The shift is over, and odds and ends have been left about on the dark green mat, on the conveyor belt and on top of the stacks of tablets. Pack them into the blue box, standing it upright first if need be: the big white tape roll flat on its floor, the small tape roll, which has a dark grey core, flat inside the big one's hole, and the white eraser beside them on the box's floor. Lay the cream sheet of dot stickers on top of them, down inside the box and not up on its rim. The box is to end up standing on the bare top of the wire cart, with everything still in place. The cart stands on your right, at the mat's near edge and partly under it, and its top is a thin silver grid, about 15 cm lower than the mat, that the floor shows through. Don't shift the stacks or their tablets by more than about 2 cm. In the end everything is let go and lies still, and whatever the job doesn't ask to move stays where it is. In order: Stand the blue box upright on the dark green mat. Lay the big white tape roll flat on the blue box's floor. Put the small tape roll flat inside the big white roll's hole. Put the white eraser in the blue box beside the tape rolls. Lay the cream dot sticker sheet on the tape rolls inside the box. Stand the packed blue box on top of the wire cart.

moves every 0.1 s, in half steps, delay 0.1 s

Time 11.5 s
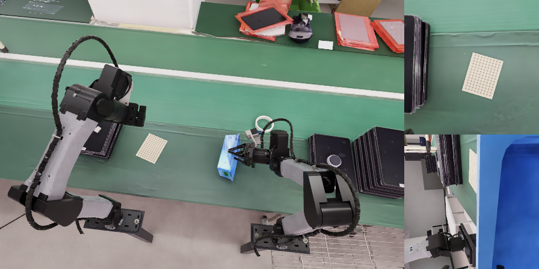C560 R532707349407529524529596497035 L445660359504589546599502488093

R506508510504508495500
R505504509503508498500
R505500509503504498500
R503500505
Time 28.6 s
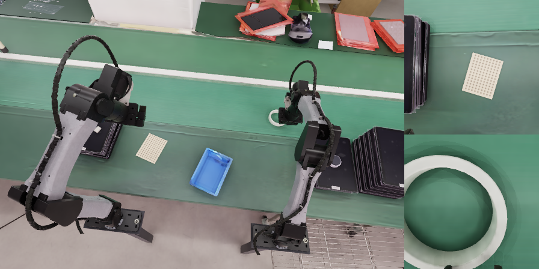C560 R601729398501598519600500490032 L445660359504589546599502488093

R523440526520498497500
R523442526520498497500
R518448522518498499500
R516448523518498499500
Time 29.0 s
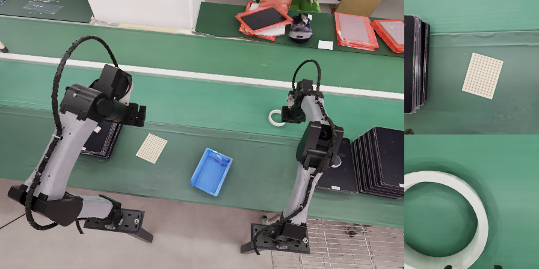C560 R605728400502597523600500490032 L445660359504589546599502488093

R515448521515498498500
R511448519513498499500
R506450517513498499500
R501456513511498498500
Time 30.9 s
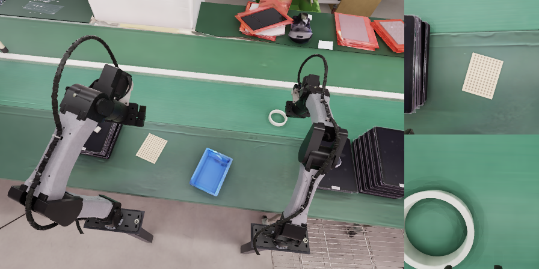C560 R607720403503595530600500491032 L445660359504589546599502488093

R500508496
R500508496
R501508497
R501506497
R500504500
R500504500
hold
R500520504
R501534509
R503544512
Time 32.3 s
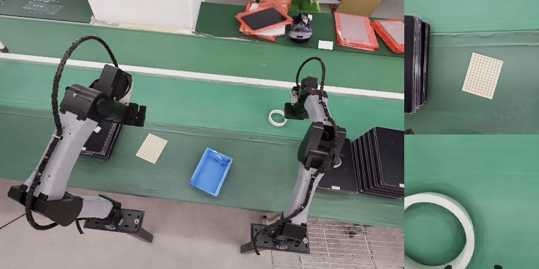C560 R607726404503596529600500491032 L445660359504589546599502488093

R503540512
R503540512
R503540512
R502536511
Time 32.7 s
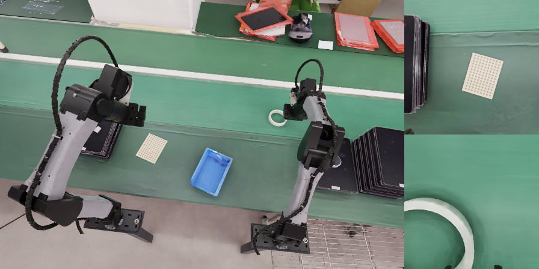C560 R608728405503595530600500491032 L445660359504589546599502488093

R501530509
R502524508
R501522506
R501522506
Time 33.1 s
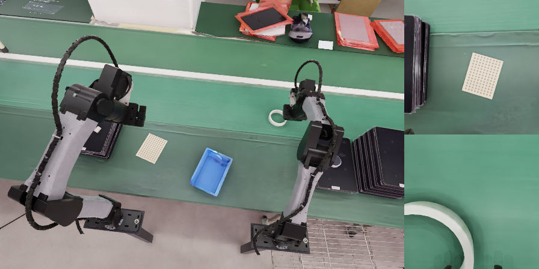C560 R608729405503595530600500491032 L445660359504589546599502488093

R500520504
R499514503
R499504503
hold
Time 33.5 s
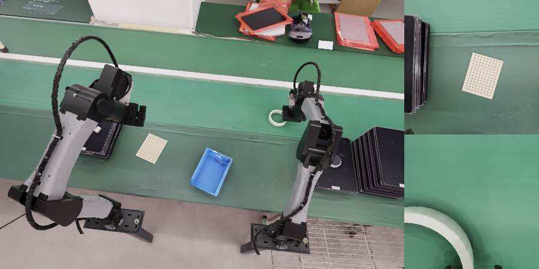C560 R608732406503596529600500491032 L445660359504589546599502488093

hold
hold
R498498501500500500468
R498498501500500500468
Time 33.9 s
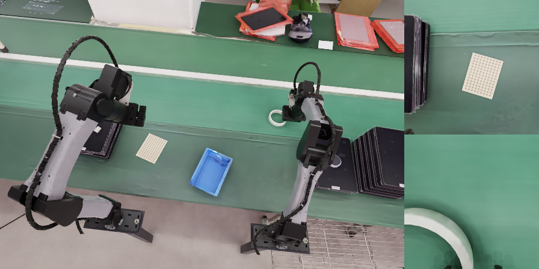C560 R608732406502596530600501491013 L445660359504589546599502488093

R500498500500500500488
R507500496499500498491
R504500495500500500491
R502500496498500501491
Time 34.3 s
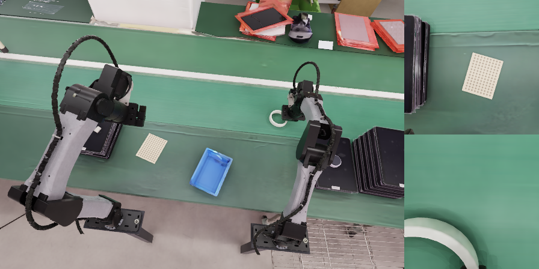C560 R607732406503595530600500491010 L445660359504589546599502488093

R492470491498496501491
R483440484500492500491
R461436467497484499491
R442432455499476498491
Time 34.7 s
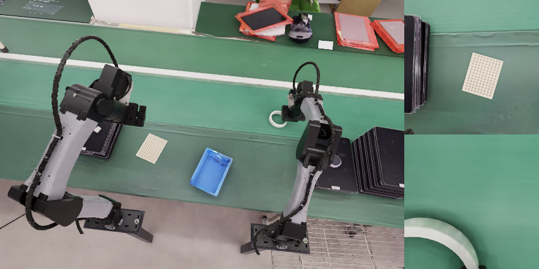C560 R606732404502596527600500492010 L445660359504589546599502488093

R425432450502470496491
R416434450505466497491
R419440455508464498491
R424444460509466499491
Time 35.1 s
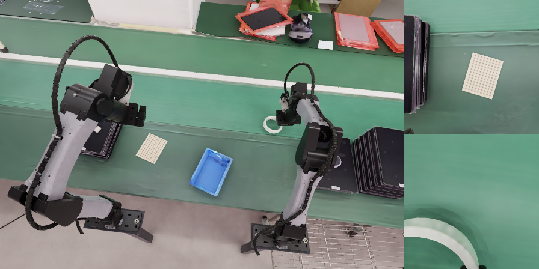C560 R594727393499597522600499507010 L445660359504589546599502488093

R426446463512466500491
R422448463512466500491
R419448463513464502491
R441452480511474503491
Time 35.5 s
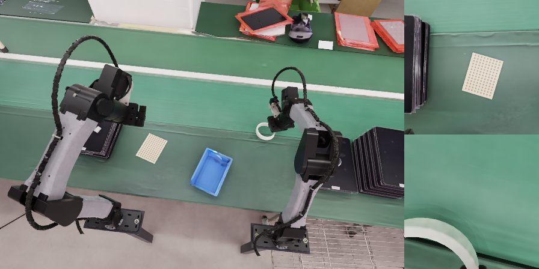C560 R583724385497598521597498522010 L445660359504589546599502488093

R443454479512474504491
R438456472511474503491
R426458456509470504491
R438456472509474504491
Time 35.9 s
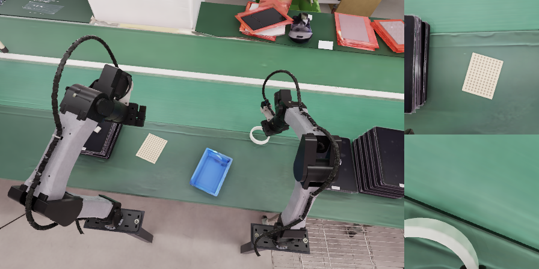C560 R575722379494598521594498534010 L445660359504589546599502488093

R439456474510474505491
R438458467509474504491
R428462450508470505491
R439462465508476505491
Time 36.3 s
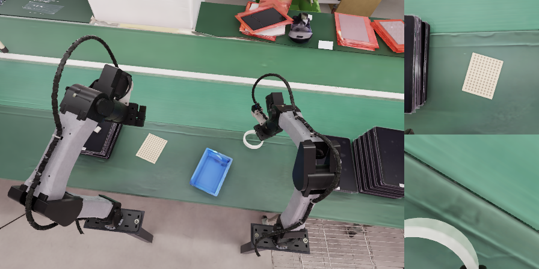C560 R566719373492597521589498545010 L445660359504589546599502488093

R439460465509474506491
R438464460508474505491
R428466448506470506491
R439466462506476506491
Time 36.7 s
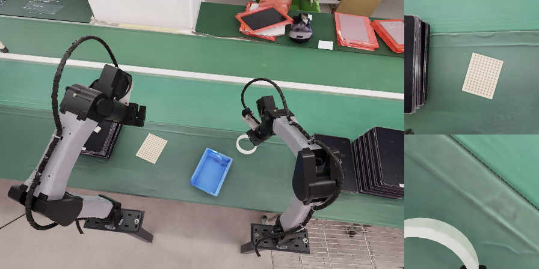C560 R557717367489597521583497556010 L445660359504589546599502488093

R439468462506476506491
R440474455506474506491
R430476442506470506491
R441476456506476506491
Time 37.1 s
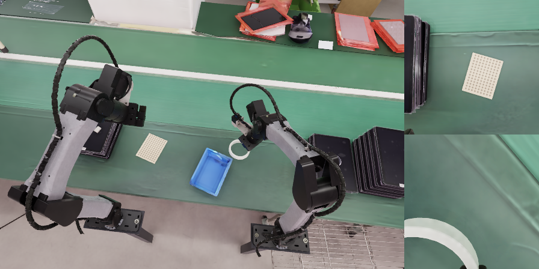C560 R548716360486597519575497566010 L445660359504589546599502488093

R439474462509476506491
R437480458507476508491
R428484448507472508491
R442480463509476506491
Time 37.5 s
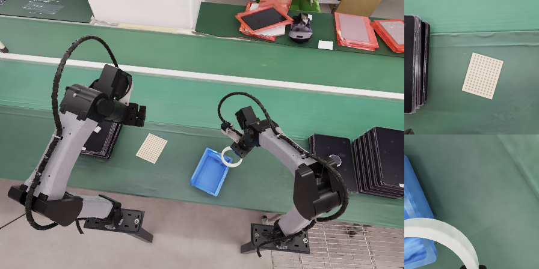C560 R538715353484597518566497575010 L445660359504589546599502488093

R442478465510478508491
R440478466511476510491
R436482460511476510491
R440480464510478508491
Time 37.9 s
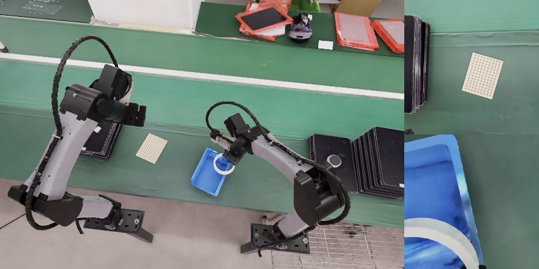C560 R530716347481597517556497583010 L445660359504589546599502488093

R451484474510482508491
R461486482510486508491
R465490481508488509491
R467488485508490509491
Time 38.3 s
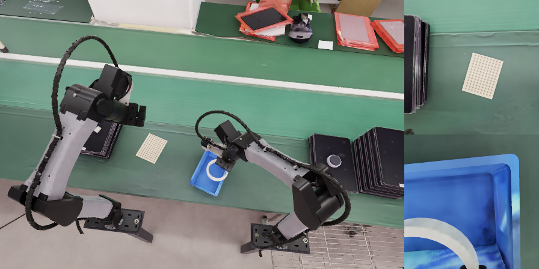C560 R524717342479596516549496587010 L445660359504589546599502488093

R472486489508492509491
R474484492510492508491
R476484491507492508491
R476484491507494508491
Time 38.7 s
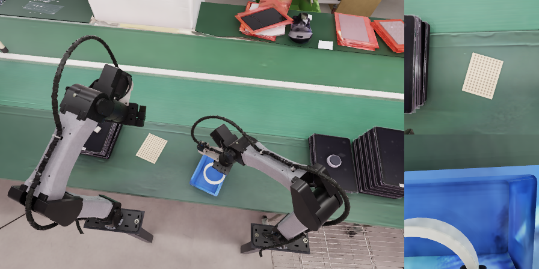C560 R521718340478596516545496589010 L445660359504589546599502488093

R477486493507494508491
R480486494507494508491
R486486497506496506491
R490486499506498506491
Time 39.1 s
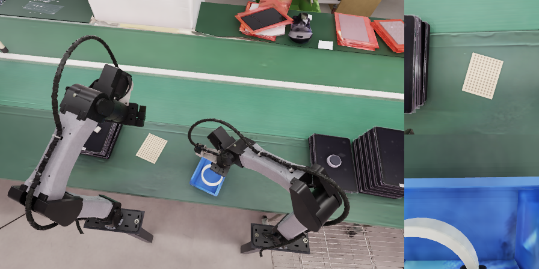C560 R519718339477596516543495590010 L445660359504589546599502488093

R491484501506500506491
R493484500506500506491
R493484500506500506491
R493484500504500507491
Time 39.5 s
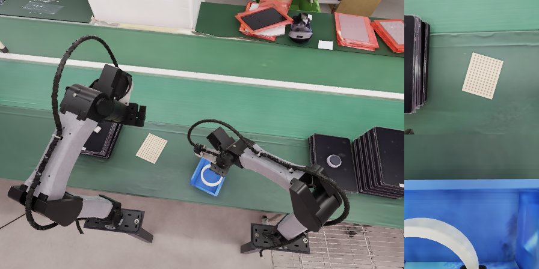C560 R518718338476596517542495590010 L445660359504589546599502488093

R494486501503500505491
R497492502
hold
hold
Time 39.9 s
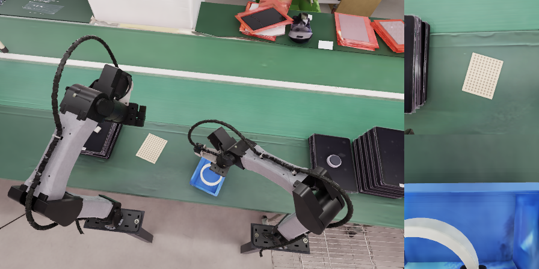C560 R518716339475595519542494590010 L445660359504589546599502488093

hold
R492520502
R486538508
R488558507
R491570505
R497562502
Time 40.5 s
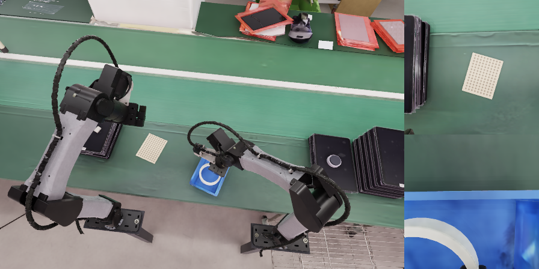C560 R517722340474595519543494590010 L445660359504589546599502488093

R495550503
R492540507
R494540506
R497536502
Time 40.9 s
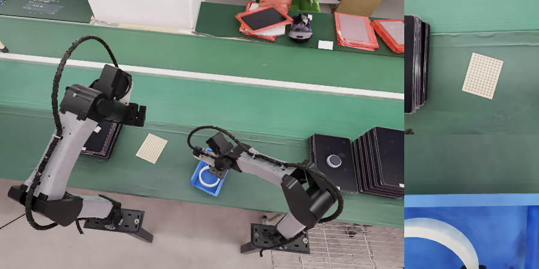C560 R516727340473594520543493590010 L445660359504589546599502488093

R500534500
R502532499
R502534499
R503538498495498496491
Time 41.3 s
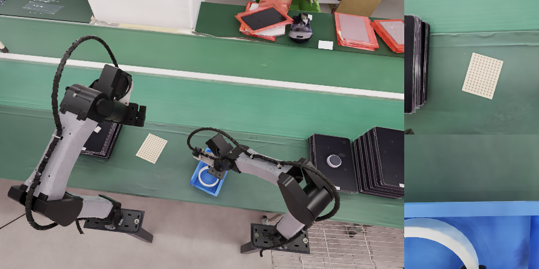C560 R516729341473594520543493590010 L445660359504589546599502488093

R503536498495498496491
R503530498
R504524495
R504522495
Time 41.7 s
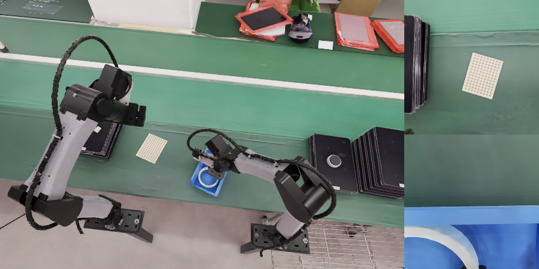C560 R516731341473594520543493590010 L445660359504589546599502488093

R504522495
R504520495
R504520495495498496491
R504518495
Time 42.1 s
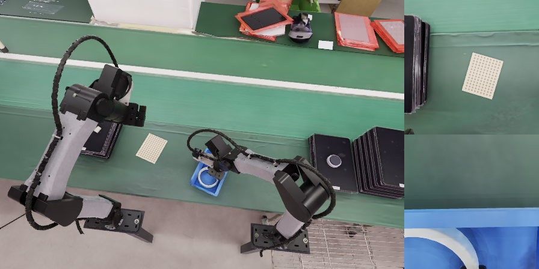C560 R516732341474595519543493590010 L445660359504589546599502488093

R503510498
R502504499
hold
hold
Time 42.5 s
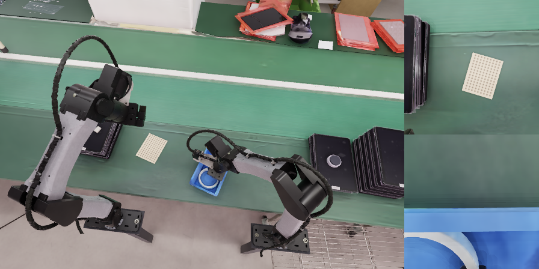C560 R516733341474595518542494590010 L445660359504589546599502488093

R502502499500500500514
R501502497500500500508
R501502497500500500506
hold
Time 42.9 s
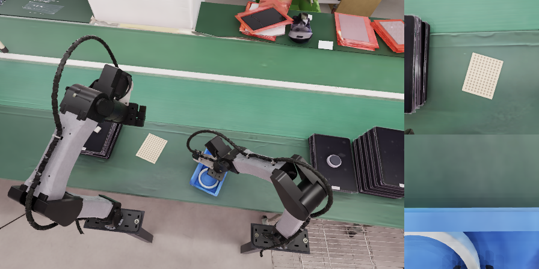C560 R516734340474595518542494591018 L445660359504589546599502488093

hold
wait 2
R501466497
R501432495
R517402494500502500500
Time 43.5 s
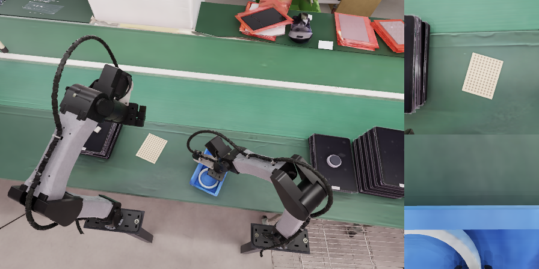C560 R517733339476596516542495591018 L445660359504589546599502488093

R528374500501504502500
R557396501500506500506
R582430497495508496506
R597462490490508492500
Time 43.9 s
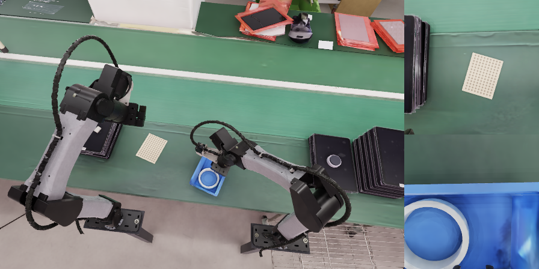C560 R522717341474594520545494589023 L445660359504589546599502488093

R598476487489506493505
R596480484489504493505
R596482484491504494500
R593482483491502494506
